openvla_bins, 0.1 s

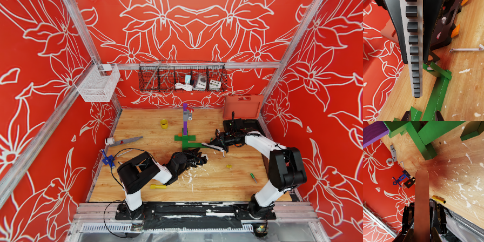R 169 142 851, -86 31 40, 41 89 21, 16. L 103 176 863, 69 -42 59, 38 91 20, 26. Camera 881, -1 -65 -76

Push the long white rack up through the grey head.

128 128 128 128 128 128 0 126 129 127 128 129 128 66
